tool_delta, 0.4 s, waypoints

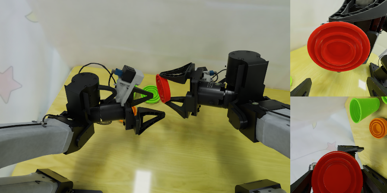R 43 395 301, -91 23 35, 10 93 -35, 75. L 15 436 276, 96 18 22, 28 -37 -89, 92. Camera 594, -2 82 57, 100 2 0

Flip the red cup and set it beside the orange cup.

R500500500500500500483 L549500515496501502500
